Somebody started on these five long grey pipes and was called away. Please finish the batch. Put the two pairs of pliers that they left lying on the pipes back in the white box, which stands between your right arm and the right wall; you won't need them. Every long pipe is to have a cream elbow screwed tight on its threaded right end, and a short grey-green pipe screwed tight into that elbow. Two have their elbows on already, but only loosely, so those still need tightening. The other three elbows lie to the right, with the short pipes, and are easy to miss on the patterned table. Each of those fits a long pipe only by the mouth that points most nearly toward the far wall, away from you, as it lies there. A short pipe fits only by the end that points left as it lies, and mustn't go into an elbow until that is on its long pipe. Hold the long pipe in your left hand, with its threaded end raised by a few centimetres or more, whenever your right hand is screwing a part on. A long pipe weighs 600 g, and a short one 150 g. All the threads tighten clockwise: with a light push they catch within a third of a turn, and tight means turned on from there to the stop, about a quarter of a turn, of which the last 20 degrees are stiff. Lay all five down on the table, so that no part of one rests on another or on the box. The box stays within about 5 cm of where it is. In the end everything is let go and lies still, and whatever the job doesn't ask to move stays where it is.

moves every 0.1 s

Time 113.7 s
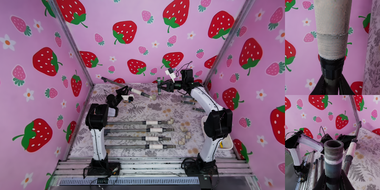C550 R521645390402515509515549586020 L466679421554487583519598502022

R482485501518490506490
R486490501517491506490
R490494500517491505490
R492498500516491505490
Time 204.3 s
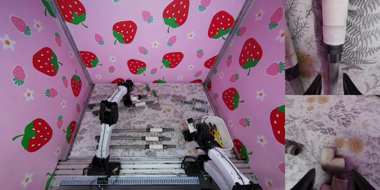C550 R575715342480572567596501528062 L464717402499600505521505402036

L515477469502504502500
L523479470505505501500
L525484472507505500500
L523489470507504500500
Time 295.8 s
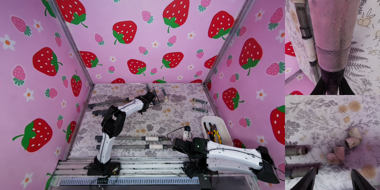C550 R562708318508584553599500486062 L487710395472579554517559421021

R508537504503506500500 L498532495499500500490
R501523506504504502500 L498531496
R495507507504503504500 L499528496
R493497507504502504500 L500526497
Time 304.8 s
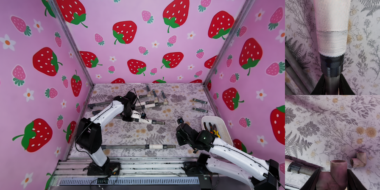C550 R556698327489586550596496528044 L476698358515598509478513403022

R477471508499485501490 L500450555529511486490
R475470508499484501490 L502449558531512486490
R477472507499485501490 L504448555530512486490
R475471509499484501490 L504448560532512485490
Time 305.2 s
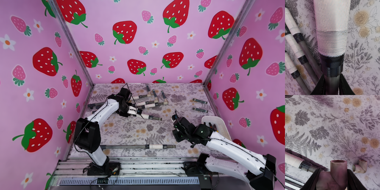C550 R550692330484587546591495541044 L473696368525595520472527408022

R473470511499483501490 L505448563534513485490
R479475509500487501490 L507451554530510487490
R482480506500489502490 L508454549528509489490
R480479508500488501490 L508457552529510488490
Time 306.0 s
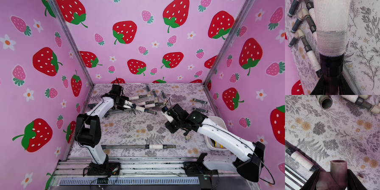C550 R536681339476589538578495562044 L470695388543583536468551421022

R477481516500487502490 L509447555534511487490
R480483513500489502490 L509446551532510489490
R479484514500492502490 L508443552534511488490
R481483514501495503490 L509442546531510489490
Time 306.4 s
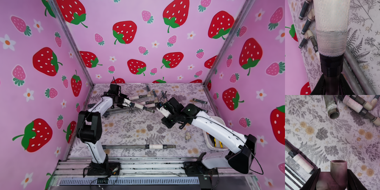C550 R532678344474590535573495568044 L470696395550576540467560427022

R476483520501497503490 L506441552534510489490
R485487512501498503490 L507438545532508491490
R488487509501499503490 L508434541531508492490
R494490503501499503490 L509433535528507493490
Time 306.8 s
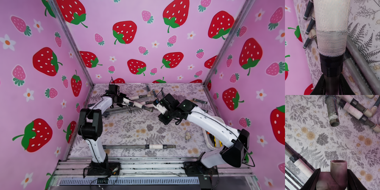C550 R527676348473590534571495570044 L469698400556571543468566432022

R495490502501499503490 L509433531527506494490
R488487510501499503490 L507435539529507492490
R488487510501499503490 L505438537528506493490
R489489509501500503490 L505442536527506494490
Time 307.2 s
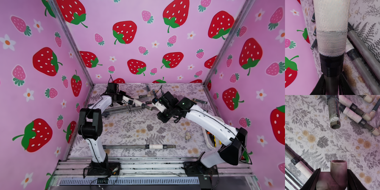C550 R525674350472590535571495570044 L470693404559566546469572438022

R489495509 L504450528524504496490
R486495512 L505455523520504496490
R483494515 L505457521519503496490
R485495513 L505457520519503497490
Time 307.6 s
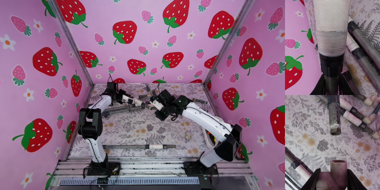C550 R522674354472590535571495570044 L470691405561563548469575441022

R487494511 L504459520518503497490
R489494509 L502464517516502498490
R490494508 L501472513513501498490
R491495507 L500482508509500499490
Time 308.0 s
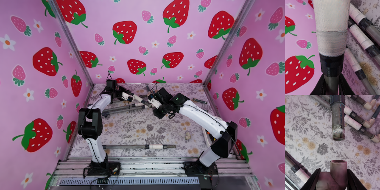C550 R519674357472589535571495570044 L471684410564556553470582451022

R491495507 L500488503505499500490
R491496506 L500492501
R493496504 L500493499
R495496502 L500494499
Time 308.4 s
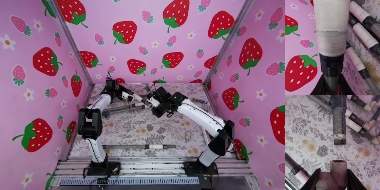C550 R517674358472589535571495570044 L471682411564554555470583454022

R497496501 L499496499
R497496501
R497496501 L499503500
R497496501 L499505500
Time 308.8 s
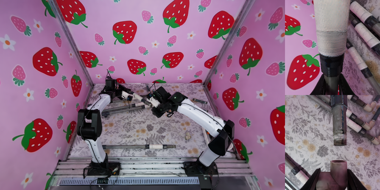C550 R517673358472589535571495570044 L471680410564553556470584455022

R497496501 L500505500
R498498500 L499505500
L499505500
L499505500
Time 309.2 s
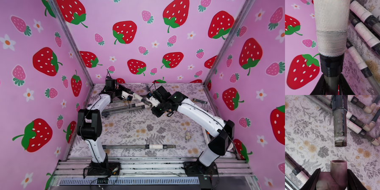C550 R516672359471589535571496570044 L471681411564553556470584455022

L499505500
L499505499
L500504499
L500504499
R499497504500500502490 L500503499
R498493508500499504490 L500501500
R498493508500499504490
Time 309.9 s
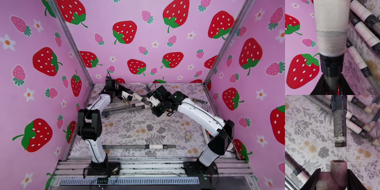C550 R516672360469589534572498570044 L471681411563553557470584455022

R498494506
R494497505
R490498508
R487499511
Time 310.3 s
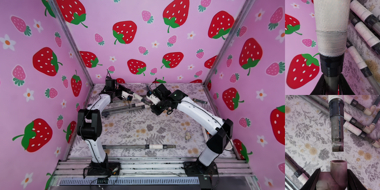C550 R516672361468588534572499570044 L471681411563553557470584455022

R487499512
R488499511
R488499511
R491498508
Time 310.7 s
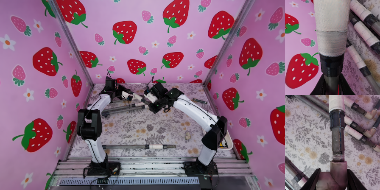C550 R512672365468589533572500570044 L470681411562554557470583454022

R495499504
R496497503497500505490 L503499500
R497496503492500510490 L503498499
R496496502488501514490 L503498500
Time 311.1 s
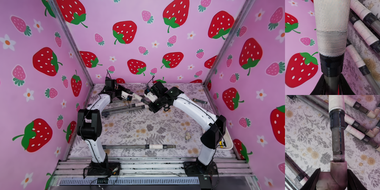C550 R511672365466589531571504570044 L469681411562554557470583453022

R495495502486501516490 L503498500
R495496501485502517490 L503499500
R495497501484502517490 L503500499
R495497500482502519490 L503501499
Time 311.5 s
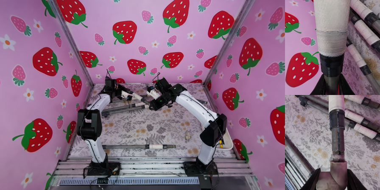C550 R511671366451585517571528565044 L470681411562554557470583454022

R495497500481502519490 L503501499
R496497500481502520490 L503501499
R496497499480502520490 L502501499
R496497499480503520490 L502500499505501495490
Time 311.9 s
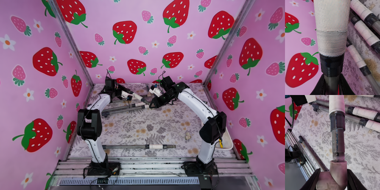C550 R511670366435576503565553555044 L470681411562554557471584453022

R497498499480502520490 L502499500510500491490
R497500499479502521490 L501500500514499487490
R496500499479502521490 L498499499516497486490
R495497501481502523490 L497490500520496486490
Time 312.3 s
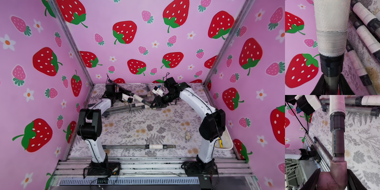C550 R512672365424564490557574536044 L472686410568543560481589457022

R494492503483502524490 L497481503524496485490
R494490504483502525490 L496474505527496485490
R495490504483502525490 L496473506527495485490
R496492504483502525490 L496477505526495484490
